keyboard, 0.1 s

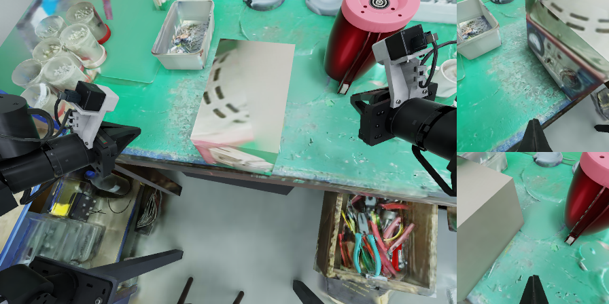R 192 353 220, -30 61 73, 93 3 36, 0. L -223 365 184, 54 60 59, 74 0 -67, 0. Camera 517, -10 93 35, 99 10 0

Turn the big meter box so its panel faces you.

R> a6 f7 w11 i1 q2 j1 L> d8 f7 w1 i1 e2 l1
